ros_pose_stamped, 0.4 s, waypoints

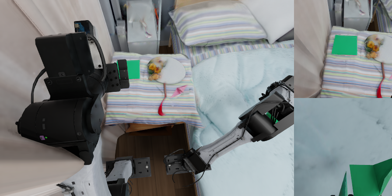R 210 -625 258, -16 -53 -83, -93 -19 30, 15. L 268 139 667, 76 0 -65, 0 -100 0, 95. Camera 28 37 1008, 38 -2 -92, -10 -100 -2
right_pose: {position: {x: 0.2105, y: -0.6246, z: 0.2575}, orientation: {x: 0.766, y: -0.575, z: 0.099, w: 0.271}}
right_gripper: {position: 0.0145}
left_pose: {position: {x: 0.2681, y: 0.1387, z: 0.6672}, orientation: {x: -0.908, y: 0.003, z: -0.420, w: 0.000}}
left_gripper: {position: 0.0946}

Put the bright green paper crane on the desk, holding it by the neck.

right_pose: {position: {x: 0.3263, y: -0.5305, z: 0.2970}, orientation: {x: 0.880, y: -0.395, z: 0.141, w: 0.221}}
right_gripper: {position: 0.0135}
left_pose: {position: {x: 0.2681, y: 0.1387, z: 0.6671}, orientation: {x: -0.908, y: 0.002, z: -0.420, w: 0.001}}
